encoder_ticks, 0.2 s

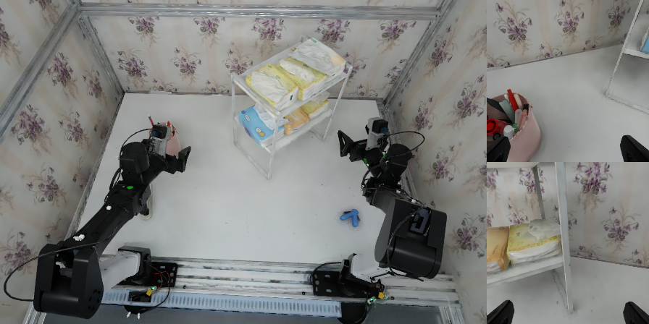R joints -17 86 35 46 -35 0, 419 -327 204, 95 31 -8, 31 -95 -5, 93. L joints -5 63 30 13 14 5, 353 235 184, 89 -31 -33, -33 -94 -1, 93. Camera -154 -10 917, 53 3 -85, 5 -100 0
1859,3028,2441,2568,1651,2046,93,1996,2760,2384,2198,2207,2107,93

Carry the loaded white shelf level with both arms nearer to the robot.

1833,3068,2528,2522,1553,2031,93,1978,2835,2463,2258,2300,2104,93
